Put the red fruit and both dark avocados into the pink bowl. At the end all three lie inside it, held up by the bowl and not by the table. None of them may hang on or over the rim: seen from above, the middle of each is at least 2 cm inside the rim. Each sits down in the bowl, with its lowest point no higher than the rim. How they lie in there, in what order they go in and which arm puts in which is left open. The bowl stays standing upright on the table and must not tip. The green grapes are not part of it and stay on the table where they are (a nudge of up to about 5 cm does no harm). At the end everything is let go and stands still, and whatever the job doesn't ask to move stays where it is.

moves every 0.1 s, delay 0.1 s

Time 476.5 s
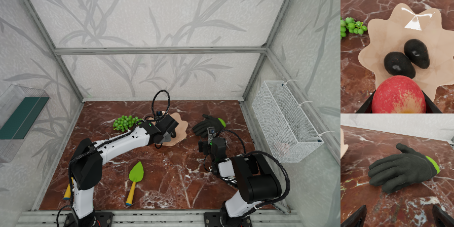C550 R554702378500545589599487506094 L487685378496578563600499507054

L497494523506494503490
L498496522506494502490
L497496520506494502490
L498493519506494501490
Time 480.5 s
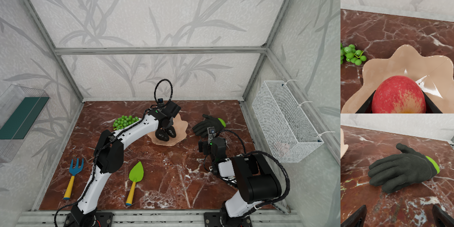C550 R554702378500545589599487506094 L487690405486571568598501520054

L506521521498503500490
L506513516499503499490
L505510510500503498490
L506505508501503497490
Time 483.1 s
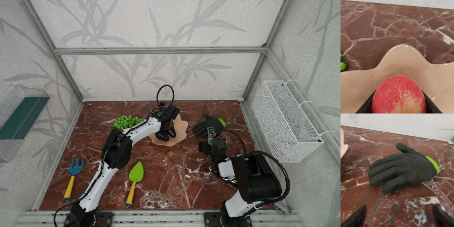C550 R554702378500545589599487506094 L489705411488572568599501517054

L500501499499500500517
L500501499499500500513
hold
hold
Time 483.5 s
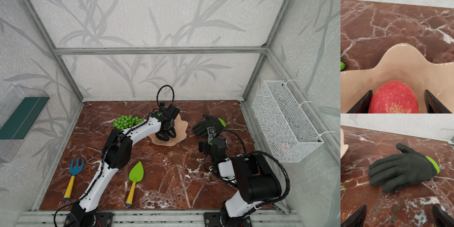C550 R554702378500545589599487506094 L489705411488573568599501517069

hold
L501489495
L501479490
L502463483
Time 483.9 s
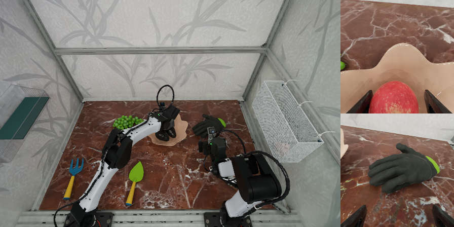C550 R554702378500545589599487506094 L488705410487573567598502517069

L502448479
L504432473
L507419472504500498500
L505427482506499496500
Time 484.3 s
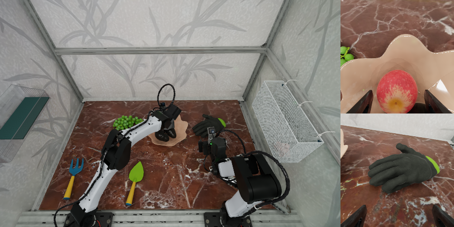C550 R554702378500545589599487506094 L490696403486576563599505515069

L500441491507498496500
L496458498506497497500
L496469500505497498500
L497469502506497497500
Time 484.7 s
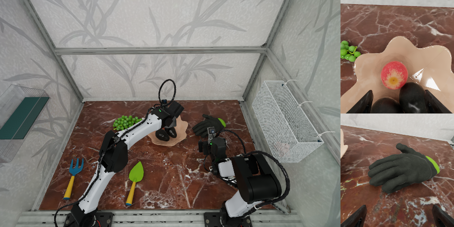C550 R554702378500545589599487506094 L491691401487576563599505514069

L498470503507497497500
L497474503506497497500
L498476502506498498500
L498481502505499498500
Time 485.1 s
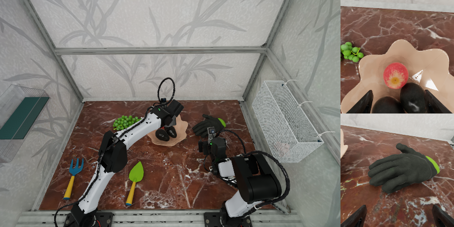C550 R554702378500545589599487506094 L490686401487574565599503516069

L500490502503500499500
hold
L501507501
L502508500
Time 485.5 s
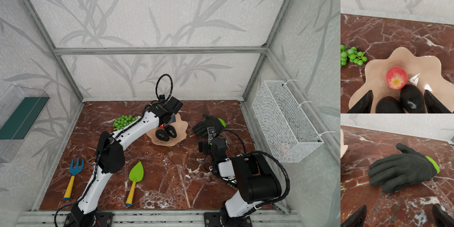C550 R554702378500545589599487506094 L490681402488572568599501517069

L501508500
L501509500
L500509499
L500508499
